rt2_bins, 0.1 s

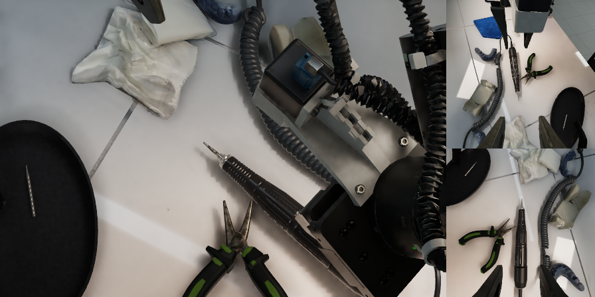R 216 -34 100, 12 51 -85, 97 -25 -1, 40. L 275 111 157, -39 -66 -65, -91 39 15, 36. Camera -24 -77 753, 34 17 -93, 47 -88 1

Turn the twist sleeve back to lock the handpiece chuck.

0 128 128 128 128 128 128 146 128 128 128 128 128 128 159
